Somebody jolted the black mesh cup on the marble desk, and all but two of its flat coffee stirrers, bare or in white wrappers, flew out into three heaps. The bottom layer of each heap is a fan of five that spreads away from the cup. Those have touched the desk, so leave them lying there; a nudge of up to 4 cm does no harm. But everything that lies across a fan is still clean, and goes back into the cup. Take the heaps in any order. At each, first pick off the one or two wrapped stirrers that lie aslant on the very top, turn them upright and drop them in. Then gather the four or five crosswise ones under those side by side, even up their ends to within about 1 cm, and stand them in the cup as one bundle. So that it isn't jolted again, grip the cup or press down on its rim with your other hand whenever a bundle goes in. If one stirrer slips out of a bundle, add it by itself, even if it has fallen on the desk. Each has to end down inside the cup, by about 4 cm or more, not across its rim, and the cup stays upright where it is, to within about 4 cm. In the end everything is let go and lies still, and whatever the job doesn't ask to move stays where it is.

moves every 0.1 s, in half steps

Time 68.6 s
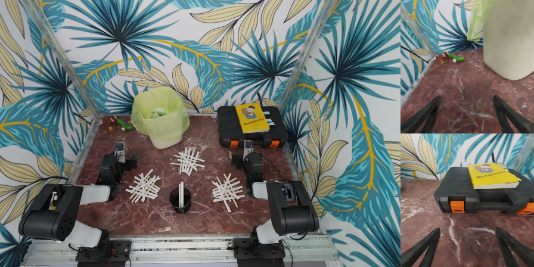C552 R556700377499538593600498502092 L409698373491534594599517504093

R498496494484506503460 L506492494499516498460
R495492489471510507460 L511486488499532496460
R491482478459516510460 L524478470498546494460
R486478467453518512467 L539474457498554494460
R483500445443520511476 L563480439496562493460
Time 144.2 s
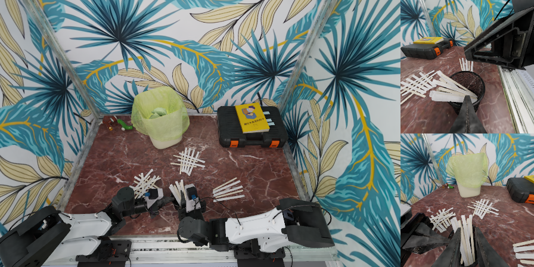C552 R487681320465524590594512533016 L475696315594521528528503404000

R565550547438522481477 L494526495492500509500
R563554550437520484492 L494526495492500509500
R557552550437518486500 L494526495492500509500
R551548551438516490500 L494526495492500509500
R543546554439514491500 L494526495492500509500
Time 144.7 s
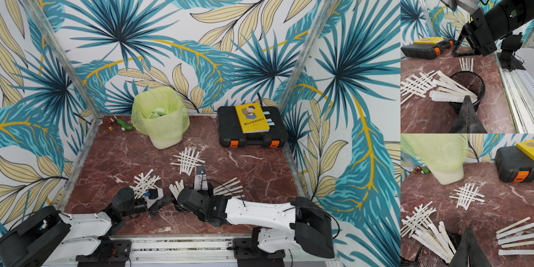C552 R498689333482557580598513512000 L475696315594521528528503404000

R536550556439512493500 L494526495492500509500
R530550556440510495500 L494526495492500509500
R518534532456504499500 L494526495492500509500
R514530531456502499500 L494526495492500509500
R516530539456504499500 L494526494492500509500
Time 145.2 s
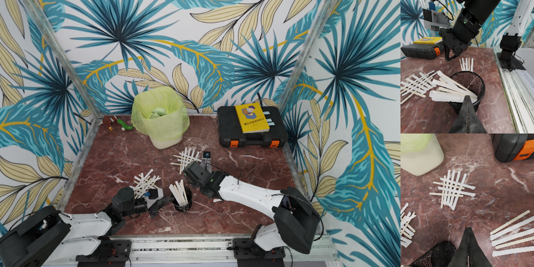C552 R504698344491580560599513497000 L475696315594521528528503404000

R511520536464502498500 L494526494492500509500
R521528542461506497500 L494526495492500509500
R522532539455506497500 L494526495492500509500
R520538551449508497500 L494526495492500509500
R525544549446512495500 L494526495492500509500
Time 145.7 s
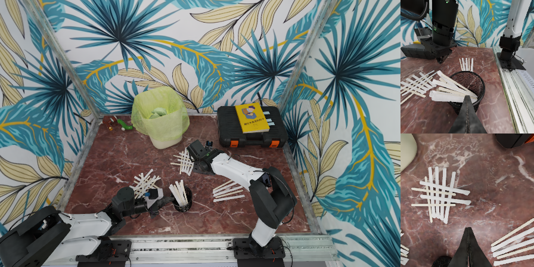C552 R507706357497593538598510484000 L475696315594521528528503404000

R518530519457504496500 L494526495492500509500
R514526506460504498500 L494526495492500509500
R518522503460504498500 L494526495492500509500
R516520510461506497500 L494526495492500509500
R521524506466506498500 L494526495492500509500
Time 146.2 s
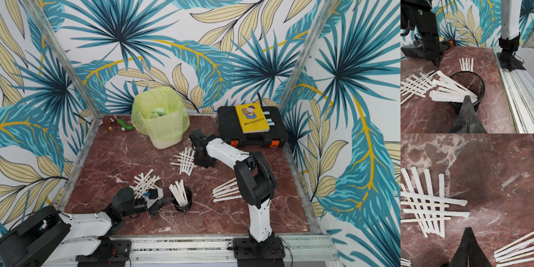C552 R508713364498598517597506476000 L475696315594521528528503404000

R521520494470504497500 L494526495492500509500
R515514489476502497500 L494526495492500509500
R512510492480500498500 L494526495492500509500
R513508496482502497500 L494526495492500509500
R514508498482502497500 L494526495492500509500
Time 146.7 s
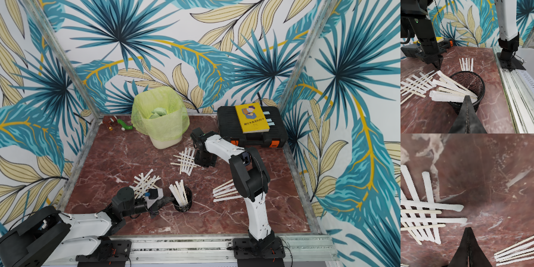C552 R508718364499600506596502473000 L475696315594521528528503404000

R515510500482502497500 L494526495492500509500
R515506495485502498500 L494526495492500509500
R515500493487500498500 L494526495492500509500
R514494492491500499500 L494526495492500509500
R513492494493500498500 L494526495492500509500
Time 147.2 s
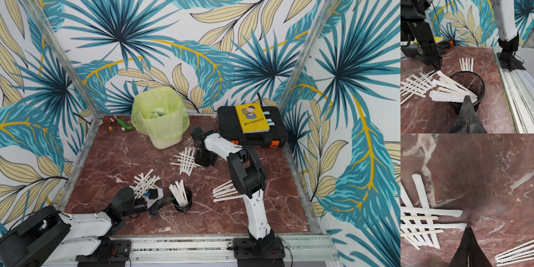C552 R509719364500600502596501472000 L475696315594521528528503404000

R513492494493500498500 L494526495492500509500
R513492494493500498500 L494526494492500509500
R511494497 L494526494492500509500
R508496498 L494526495492500509500
R505500496 L494526495492498509500
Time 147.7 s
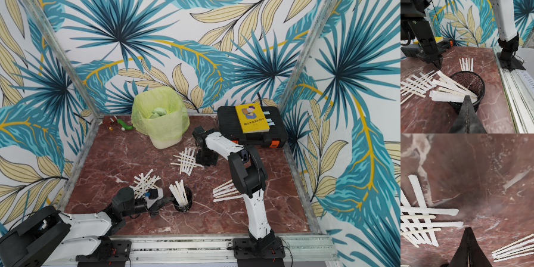C552 R510718364500600500596500472000 L475696315594521528528503404000

L494526495492500509500
L493526496492498509500
L493526496492500509500
L494526495492500509500
L494526495492500509500
L494526494492500509500
L494526495492500509500
R504508505 L494526495492500509500
R509518508 L494526495492500509500
R499520511 L494526495492500509500
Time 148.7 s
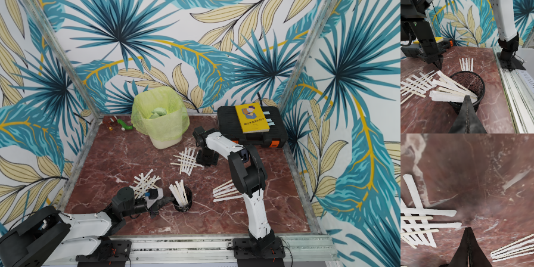C552 R511719364501600499596499472000 L475696315594521528528503404000

R486522510 L494526495492500509500
R473516508 L494526495492500509500
R466506512 L494526495492500509500
R464502511 L494526495492500509500
R462502505 L494526495492500509500
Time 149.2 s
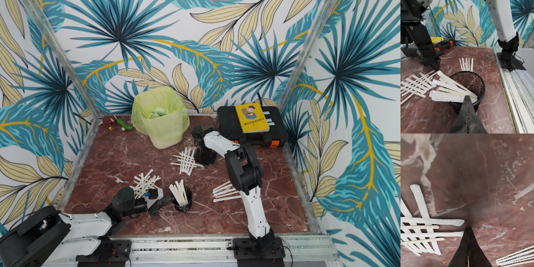C552 R508721367500600500596500472000 L475696315594521528528503404000

R463502501 L494526495492500509500
R464502498 L494526495492500509500
R466502498 L494526495492500509500
R466502498 L494526495492500509500
R469498495 L494526495492500509500
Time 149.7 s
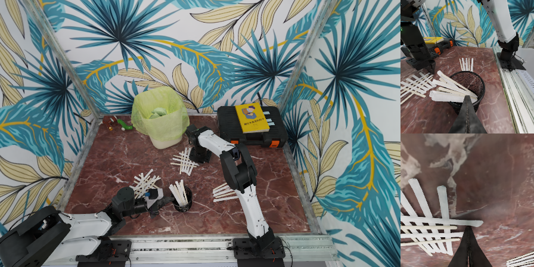C552 R502721370500600500596500473000 L475696315594521528528503404000

R473494494 L494526495492500509500
R483494491 L494526495492500509500
R489494491 L494526495492500509500
R495496489 L494526495492500509500
R495498489 L494526495492500509500
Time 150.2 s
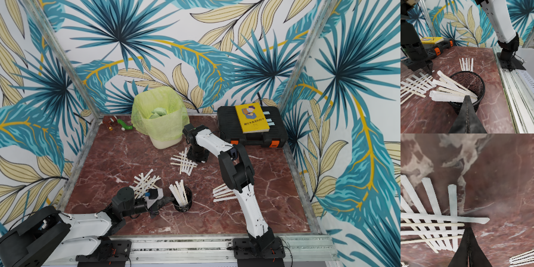C552 R499720370500600500596500473000 L475696315594521528528503404000

R493498490 L494526495492500509500
R493496492 L494526495492500509500
R522490489 L494526495492500509500
R552486484 L494526495492500509500
R551486482 L494526494492500509500
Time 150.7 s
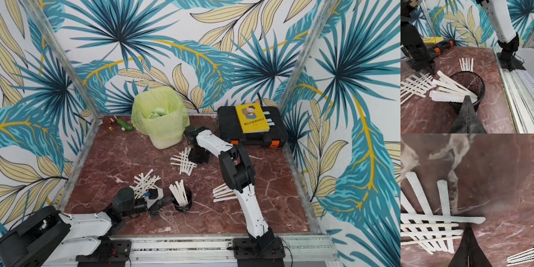C552 R503721367502600497596498472000 L475696315594521528528503404000

R561478507 L494526495492500509500
R564482531507498502500 L494526495492500509500
R545484526507496504500 L494526495492500509500
R524488516507496504500 L494526495492500509500
R502494506507496502500 L494526495492500509500
